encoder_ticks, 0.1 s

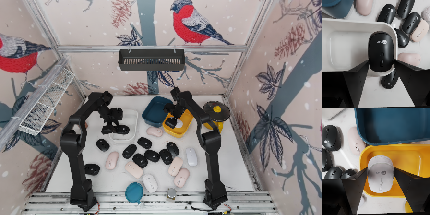R joints -36 125 110 -68 -10 -40, 423 -136 100, 8 20 -98, 86 -50 -3, 56. L joints 44 120 103 -80 17 84, 370 216 105, -14 -28 -95, -99 1 14, 53. Camera -135 -55 878, 65 0 -76, -1 -100 0
1634,3466,3305,1278,1938,1587,56,2553,3413,3222,1142,2238,3003,53

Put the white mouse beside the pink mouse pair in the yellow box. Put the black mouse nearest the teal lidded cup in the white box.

1634,3466,3305,1278,1938,1587,46,2552,3414,3224,1141,2237,3002,46
